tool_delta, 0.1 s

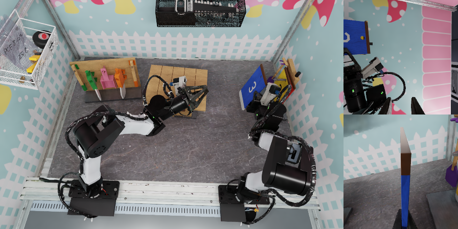R 367 753 520, 1 18 98, 97 22 -5, 4. L 122 642 461, 88 -29 39, -32 -95 2, 23. Camera 922, 0 87 48, 100 0 0

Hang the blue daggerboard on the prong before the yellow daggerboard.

R494520505493509483496 L503489497505501498501
